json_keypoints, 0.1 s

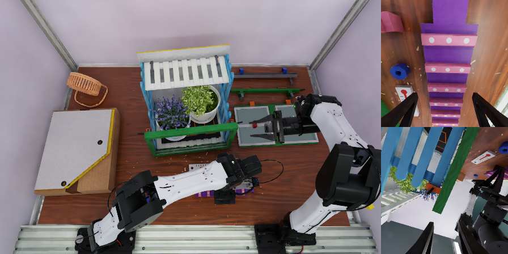R 316 -197 194, 5 96 -28, -91 -7 -40, 37. L 158 -97 45, 1 -3 -100, -100 -2 -1, 83. Camera 9 11 875, 42 0 -91, -2 -100 -1
{"right": {"points": [310.1, -311.7, 228.2, 342.0, -194.6, 205.9, 289.8, -198.8, 182.9]}, "left": {"points": [157.2, -94.0, 165.0, 106.6, -98.2, 44.6, 210.0, -96.3, 45.5]}}

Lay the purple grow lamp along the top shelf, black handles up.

{"right": {"points": [310.2, -311.7, 228.2, 341.8, -194.7, 205.7, 290.2, -198.8, 183.0]}, "left": {"points": [159.4, -96.7, 148.4, 107.2, -98.1, 28.5, 211.3, -96.2, 28.3]}}
